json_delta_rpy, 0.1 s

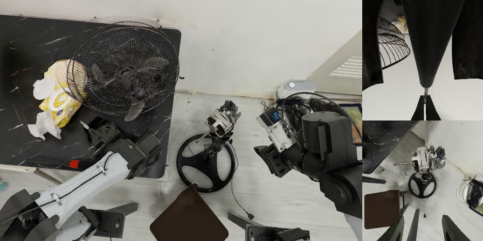R 263 -184 264, 39 32 -86, 64 -77 1, 50. L 274 305 175, 55 81 -21, -81 57 9, 4. Camera 134 23 820, 30 3 -95, 9 -100 0

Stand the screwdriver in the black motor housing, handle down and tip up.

{"left": {"position": {"x": -0.9, "y": 0.1, "z": -3.4}, "rotation": {"roll": -0.2, "pitch": 0.2, "yaw": 0.1}, "grip": 0.01}}
